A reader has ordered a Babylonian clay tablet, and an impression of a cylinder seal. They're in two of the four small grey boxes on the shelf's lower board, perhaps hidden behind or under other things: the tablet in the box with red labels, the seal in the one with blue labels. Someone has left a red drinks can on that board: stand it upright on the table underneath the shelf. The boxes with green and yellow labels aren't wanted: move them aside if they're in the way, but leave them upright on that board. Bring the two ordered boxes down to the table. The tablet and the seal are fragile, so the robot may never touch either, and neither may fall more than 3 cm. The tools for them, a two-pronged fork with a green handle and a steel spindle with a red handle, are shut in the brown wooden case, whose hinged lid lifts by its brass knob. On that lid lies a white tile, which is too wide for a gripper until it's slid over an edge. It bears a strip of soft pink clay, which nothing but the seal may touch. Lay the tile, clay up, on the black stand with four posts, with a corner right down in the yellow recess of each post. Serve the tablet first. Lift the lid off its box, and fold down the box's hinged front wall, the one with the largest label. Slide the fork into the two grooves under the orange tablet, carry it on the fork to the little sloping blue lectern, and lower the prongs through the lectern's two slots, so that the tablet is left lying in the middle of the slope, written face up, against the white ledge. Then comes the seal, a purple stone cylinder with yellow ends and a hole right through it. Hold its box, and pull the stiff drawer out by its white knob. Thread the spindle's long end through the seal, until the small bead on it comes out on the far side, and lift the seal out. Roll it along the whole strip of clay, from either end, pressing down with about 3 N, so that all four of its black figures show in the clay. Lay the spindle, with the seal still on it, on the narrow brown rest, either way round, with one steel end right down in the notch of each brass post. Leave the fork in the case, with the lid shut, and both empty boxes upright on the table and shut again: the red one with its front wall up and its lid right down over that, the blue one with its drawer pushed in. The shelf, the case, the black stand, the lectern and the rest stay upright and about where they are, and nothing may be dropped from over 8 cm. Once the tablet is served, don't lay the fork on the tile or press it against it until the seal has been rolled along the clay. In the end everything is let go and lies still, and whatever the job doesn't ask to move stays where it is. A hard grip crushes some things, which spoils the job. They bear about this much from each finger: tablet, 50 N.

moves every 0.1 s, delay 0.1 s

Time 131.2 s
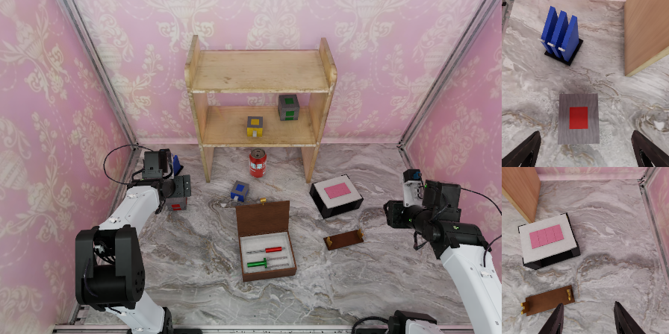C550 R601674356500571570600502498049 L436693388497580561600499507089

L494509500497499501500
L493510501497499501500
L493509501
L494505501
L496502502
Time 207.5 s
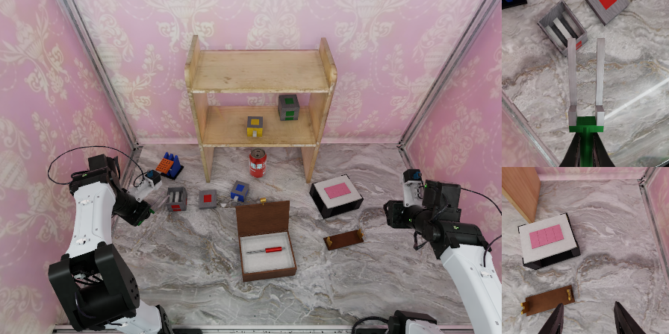C550 R601674356500571570600502498049 L421686358517595527584501446012

L470510534506491500490
L472513536506491500490
L475513535506491500490
L477516537506492500490
L478518537506492500490
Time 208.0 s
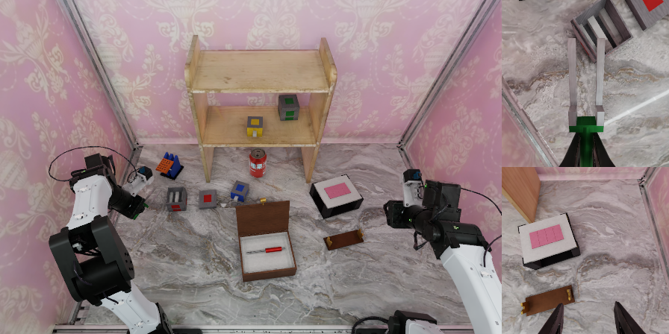C550 R601674356500571570600502498049 L413696369515595529588500452012

L480515534506493500490
L481517534506493500490
L482517536506494500490
L484511531506494500490
L487512528505495500490
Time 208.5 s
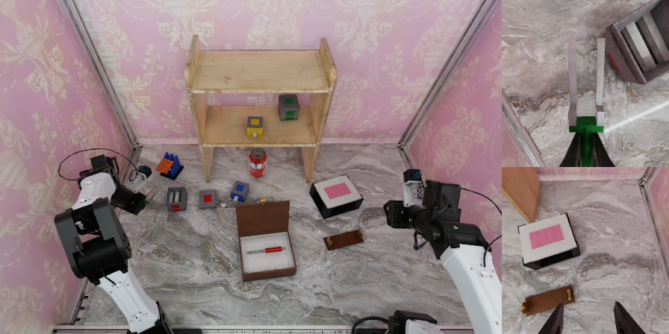C550 R601674356500571570600502498049 L408708379515594530590500456012

L490511524504495500490
L490511523504495500490
L491507518503495500490
L495502518503496500490
L497497520503497500490
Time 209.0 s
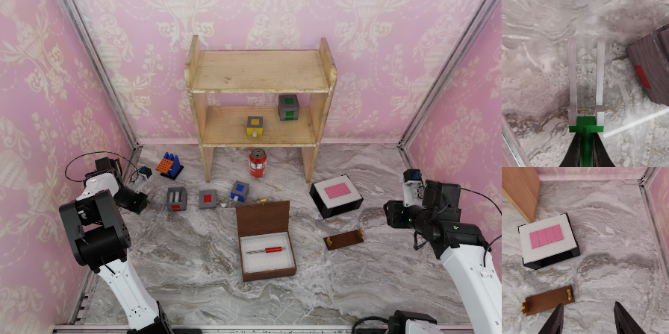C550 R601674356500571570600502498049 L406715384515594531591499459012

L499496521503497500490
L500498518502497500490
L500499514
L499497513
L498495515502497500490
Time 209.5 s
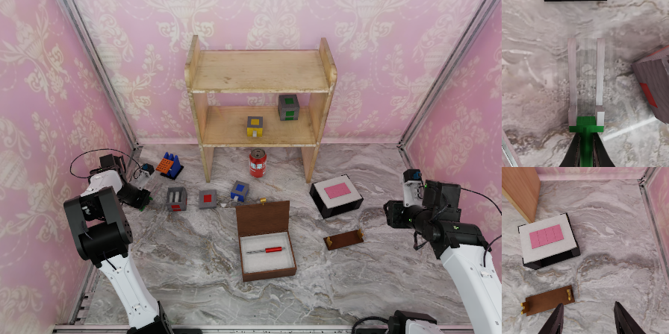C550 R601674356500571570600502498049 L407716388515594531592499460012

L498493516502498501490
L498494513
L498495508
L497496504
L496496504
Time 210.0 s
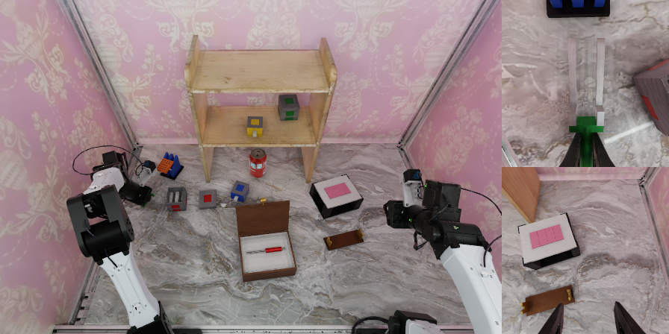C550 R601674356500571570600502498049 L408715391515593533591500460012

L496496504
L496496504
L497497502
L498499500
hold
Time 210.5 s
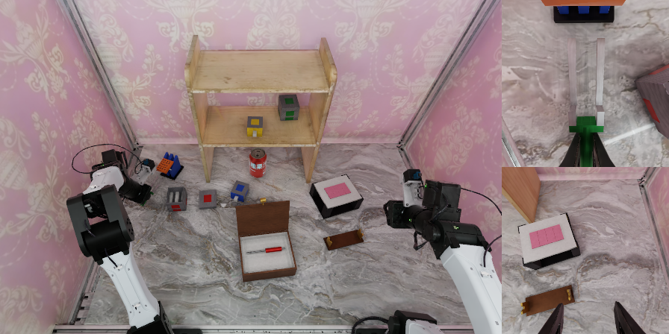C550 R601674356500571570600502498049 L407715392514593534592500461012

hold
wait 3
L501500503
L502500506
L503499508
L505499508
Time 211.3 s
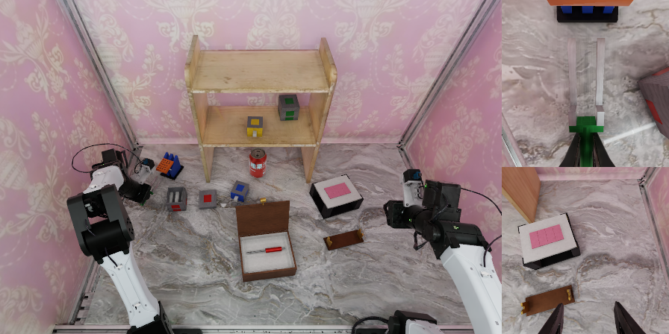C550 R601674356500571570600502498049 L407715394513593534592501462012

L506499508
L505499507
L505499507
L505499507
L505499507
